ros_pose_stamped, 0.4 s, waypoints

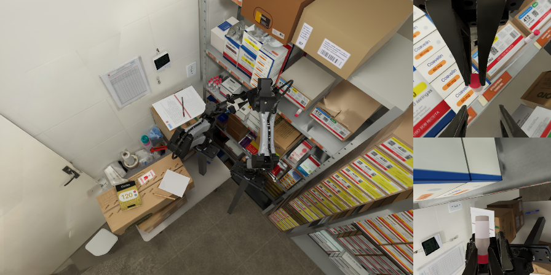R 234 19 389, 46 49 -73, -36 -65 -67, 13. L 238 44 350, 65 -66 38, -29 -67 -68, 38. Camera -493 -194 1407, 37 24 -90, 55 -84 0
right_pose: {position: {x: 0.2340, y: 0.0191, z: 0.3894}, orientation: {x: -0.894, y: 0.259, z: -0.166, w: 0.325}}
right_gripper: {position: 0.0132}
left_pose: {position: {x: 0.2384, y: 0.0443, z: 0.3502}, orientation: {x: -0.387, y: 0.404, z: -0.829, w: 0.015}}
left_gripper: {position: 0.0379}

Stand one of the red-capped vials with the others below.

right_pose: {position: {x: 0.2341, y: 0.0190, z: 0.3894}, orientation: {x: -0.894, y: 0.259, z: -0.166, w: 0.325}}
right_gripper: {position: 0.0078}
left_pose: {position: {x: 0.2391, y: 0.0452, z: 0.3622}, orientation: {x: -0.376, y: 0.397, z: -0.837, w: 0.023}}
left_gripper: {position: 0.0386}
